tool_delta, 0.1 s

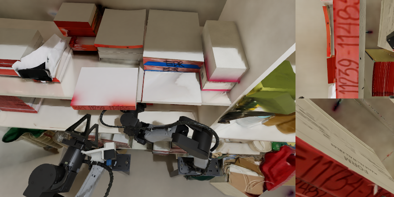R -60 674 391, 5 1 100, 79 -61 -4, 77. L -175 479 174, 28 1 96, 0 100 -1, 82. Camera 887, 1 87 48, 100 -1 0

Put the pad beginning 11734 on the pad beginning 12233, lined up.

R502498499501501567501 L500500500500500500501
